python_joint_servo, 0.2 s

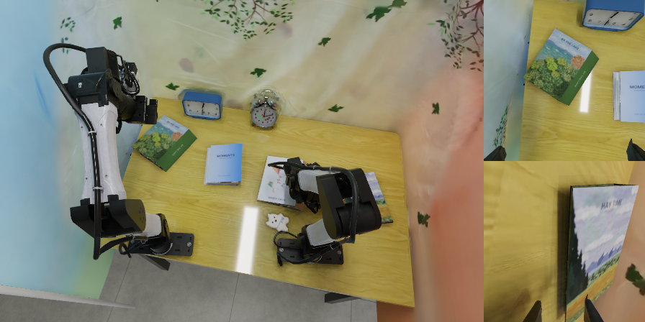R joints 15 83 24 -39 54 8, 171 -326 37, 13 -80 -59, 13 -57 81, 31. L joints 12 78 98 -85 6 11, 274 276 310, 45 1 -89, 1 -100 0, 92. Camera -199 -29 952, 48 2 -88, 5 -100 0
right.servo_j([0.262, 1.451, 0.416, -0.682, 0.943, 0.141])
right.gripper.move(0.031)
left.servo_j([0.218, 1.360, 1.717, -1.482, 0.100, 0.194])
left.gripper.move(0.092)

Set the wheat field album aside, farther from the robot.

right.servo_j([0.249, 1.468, 0.410, -0.665, 0.971, 0.153])
right.gripper.move(0.030)
